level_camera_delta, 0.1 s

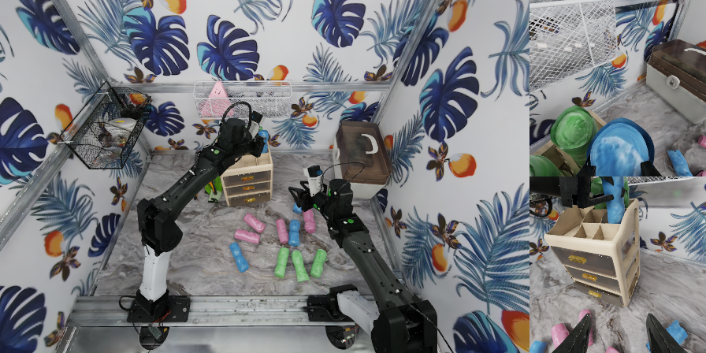R 112 632 457, -58 30 76, 81 16 56, 53. L -9 566 636, 57 36 74, 79 0 -61, 26. Camera 886, 0 78 62, 100 0 0

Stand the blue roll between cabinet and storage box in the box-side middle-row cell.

R507532512474519497499 L497492494505500498474
